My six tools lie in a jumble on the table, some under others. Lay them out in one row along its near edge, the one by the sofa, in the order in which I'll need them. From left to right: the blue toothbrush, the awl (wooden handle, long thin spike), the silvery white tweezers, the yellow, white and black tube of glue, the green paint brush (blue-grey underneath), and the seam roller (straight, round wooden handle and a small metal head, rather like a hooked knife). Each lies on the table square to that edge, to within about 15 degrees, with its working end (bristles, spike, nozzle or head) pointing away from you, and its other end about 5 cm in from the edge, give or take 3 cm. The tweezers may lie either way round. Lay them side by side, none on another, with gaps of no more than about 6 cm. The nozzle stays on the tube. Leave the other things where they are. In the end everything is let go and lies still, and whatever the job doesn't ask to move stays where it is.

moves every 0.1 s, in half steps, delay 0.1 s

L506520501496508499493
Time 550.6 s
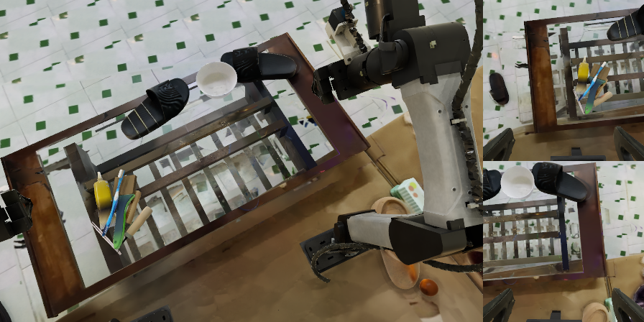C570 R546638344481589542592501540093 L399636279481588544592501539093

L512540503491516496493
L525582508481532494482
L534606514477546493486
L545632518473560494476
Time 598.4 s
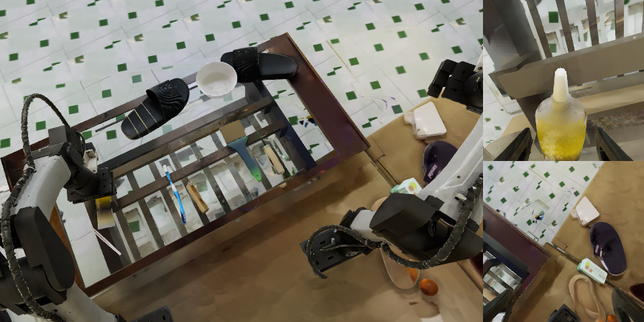C570 R604638336518589542591501459093 L408713307500600499597500524061

hold
L498500500502502500495
L498500500502502500495
L500498498500500500492
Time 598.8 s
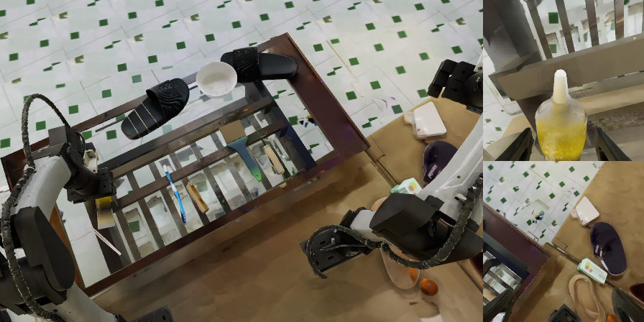C570 R604638336518589542591501459093 L408714307500600499597500523056

L500496502502500500492
L500494502502500500492
L500496502502500500492
L502496502502500500492
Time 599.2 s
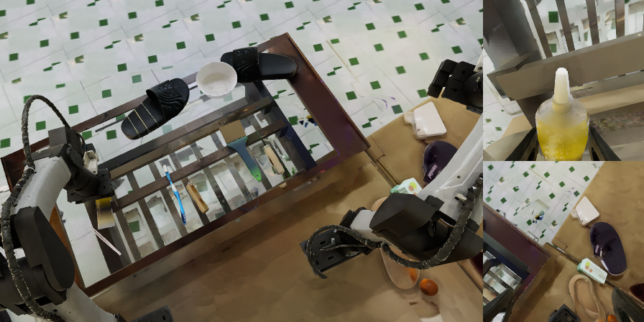C570 R604638336518589542591501459093 L408714307500600499597500523045

L502496502502500500492
L500496502502500500492
L502496500500500500492
L502496500500500500495
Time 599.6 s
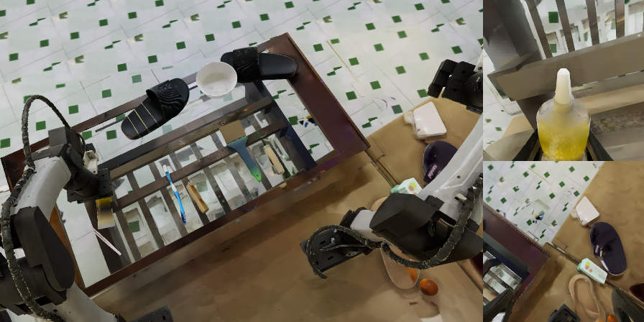C570 R604638336518589542591501459093 L408714307500600499597500523039

L500496500500500500495
L500496502500500500506
L500496502
L500496500
L500484500
L500472502
L505448503
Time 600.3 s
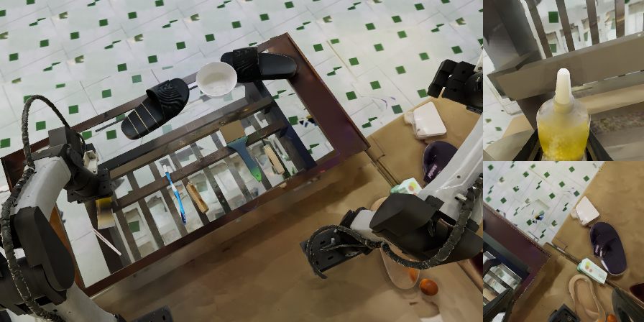C570 R604638336518589542591501459093 L408714307500600498597500523039

L509424506
L547410517504496501500
L585410523504490501500
L631436527500486500500
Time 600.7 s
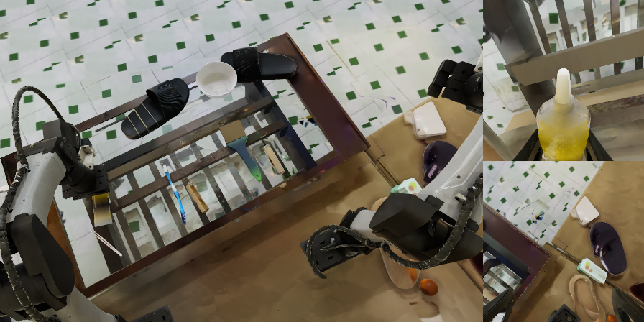C570 R604638336518589542591501459093 L410705308500600500597501523039

L650462527498482500500
L652482526496476499500
L645490529498472500500
L642498534498470500500
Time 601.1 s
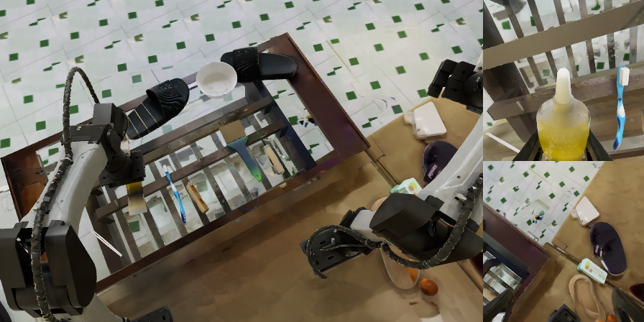C570 R604638336518589542591501459093 L438697315500600502597500525039

L644508534494468499500
L645514530492468500500
L645512530494470501500
L640518525494470501500
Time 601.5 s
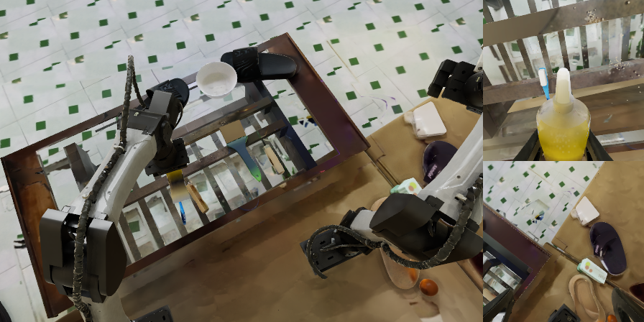C570 R604638336518589542591501459093 L463697322500600503594498533039

L636526524493470503500
L605552517491474502500
L576574509491478504500
L534580495489482504500
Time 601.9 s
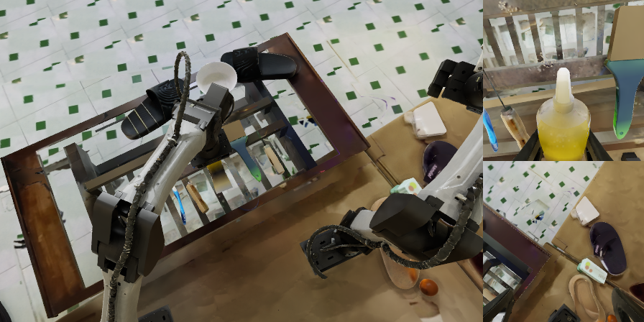C570 R604638336518589542591501459093 L483700326502600504592497540039

L512570501493486505500
L503556507500490502500
L499554504500492502500
L498548500497494503500
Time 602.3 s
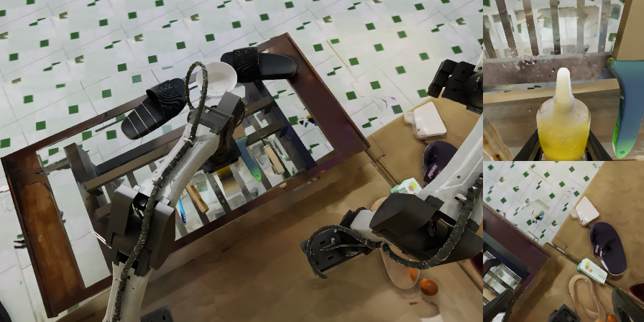C570 R604638336518589542591501459093 L486709325501600501590498544039

L500536502
L500528502
L498528500
L498528500
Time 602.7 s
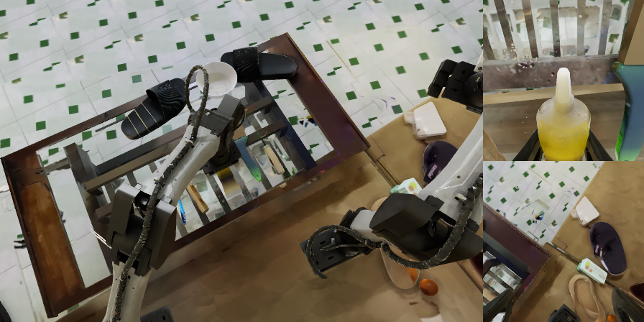C570 R604638336518589542591501459093 L486710326502600502589498545039

L496528499497496503500
L497524497
L498512500
L498504500
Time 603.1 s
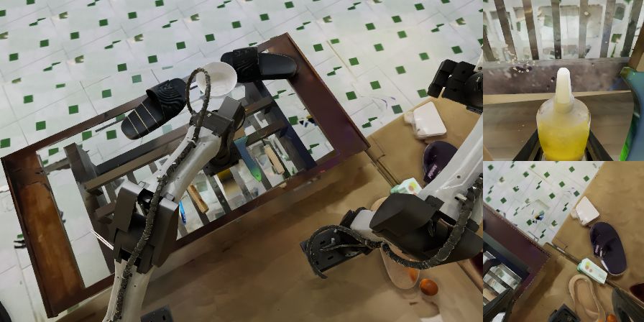C570 R604638336518589542591501459093 L486713326501600500589499546039

hold
hold
hold
L498502500500502502514
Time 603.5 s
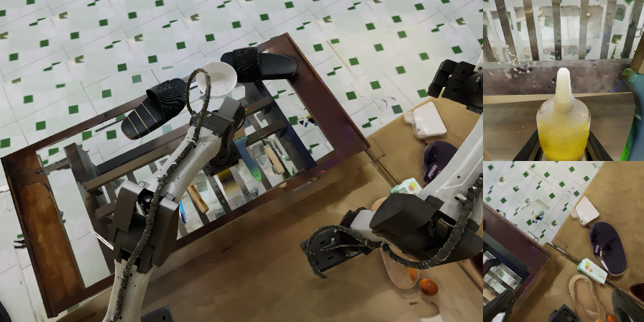C570 R604638336518589542591501459093 L486713326501600500589499546039

L498502500498502502514
L498500500498502500509
hold
L500496500
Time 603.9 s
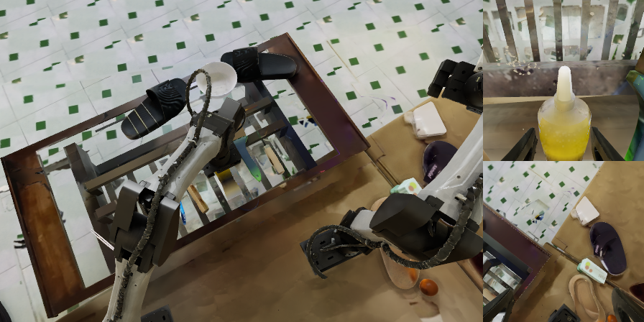C570 R604638336518589542591501459093 L486714326500600500589500546052

L500494500
L502472500
L502448500
L497416497500500500500
L490394490
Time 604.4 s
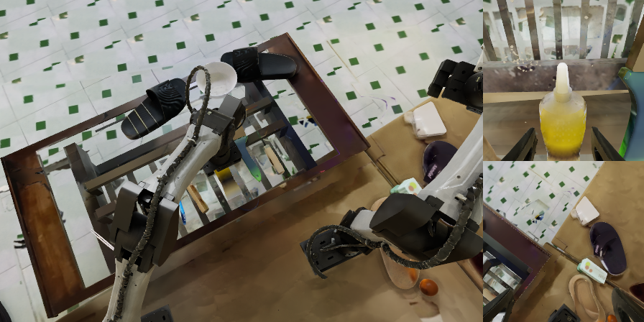C570 R604638336518589542591501459093 L486709327500600500589500546052

L445408455500492502500
L402422425502486502500
L366442402503482503495
L362452420515480499495
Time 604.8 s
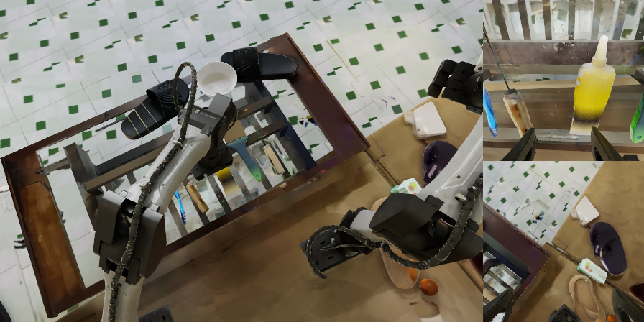C570 R604638336518589542591501459093 L474700314497600493586506551050

L367468433521480499492
L374482433520482500494
L374486433520484500493
L374486433520484502500
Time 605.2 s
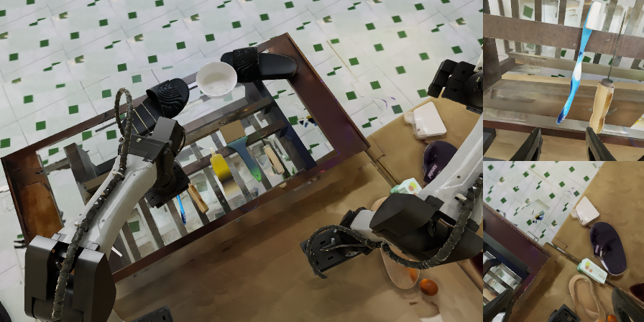C570 R604638336518589542591501459093 L451698299497600496578505562041

L372486432520486502495
L370486430520486504500
L371496426517488506495
L373502424515490507500
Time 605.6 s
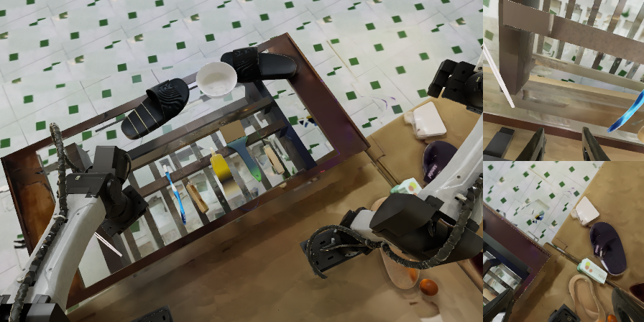C570 R604638336518589542591501459093 L432697287497600500570502571035

L400524445511496507500
L426542465511502507500
L459550491509506504500
L480546508511508505500
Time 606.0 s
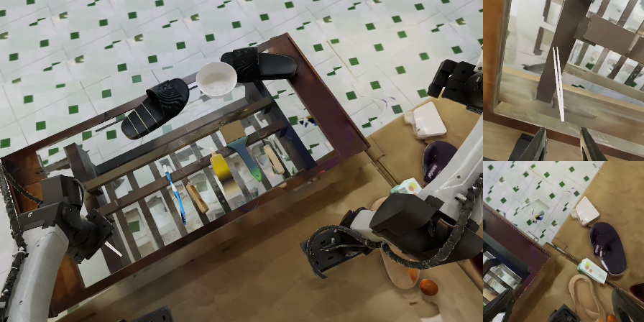C570 R604638336518589542591501459093 L416703274495600500565503576033

L488526518511506505500
L492514517511504505500
L493504513509502504500
L496504507508502502500
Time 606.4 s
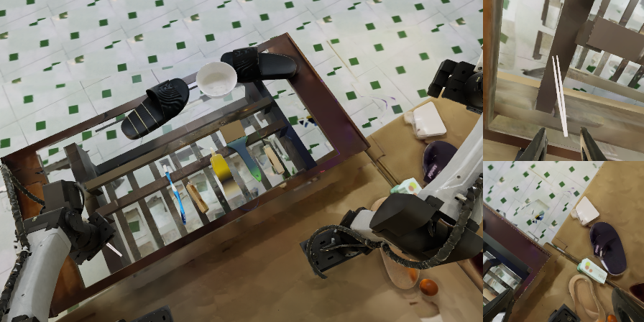C570 R604638336518589542591501459093 L415706276494600503567501575033

L498504502
L498504500
hold
L499496504
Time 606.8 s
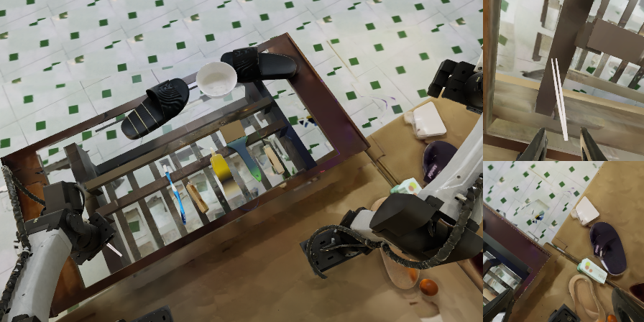C570 R604638336518589542591501459093 L414707276494600503567501574033

L499494506
L499494504
hold
hold
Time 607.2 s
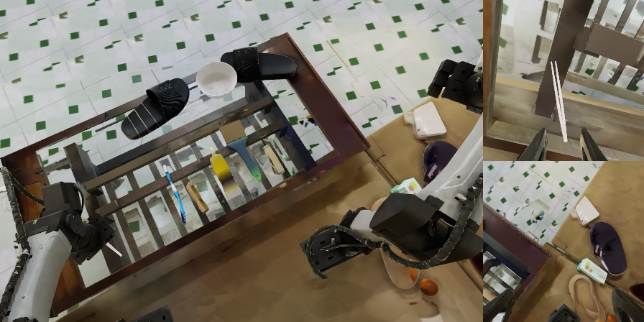C570 R604638336518589542591501459093 L414706276494600506567500574033

hold
hold
L506506493503490505495
L507510485506480508495
L505516489505480507500
